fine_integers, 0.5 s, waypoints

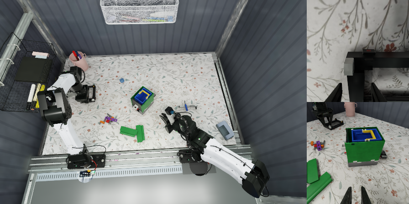R 195 -119 134, 68 64 -36, 69 -73 0, 14. L 379 346 26, -1 -1 -100, 100 6 -1, 41. Camera -146 -48 965, 46 -3 -89, -5 -100 0
19518,-11926,13415,-21312,-8489,-14639,1426,37889,34631,2621,-21489,-22858,246,4107

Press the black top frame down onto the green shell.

19525,-11868,13433,-21377,-8569,-14514,1359,37798,34633,2364,-21545,-22815,190,4220
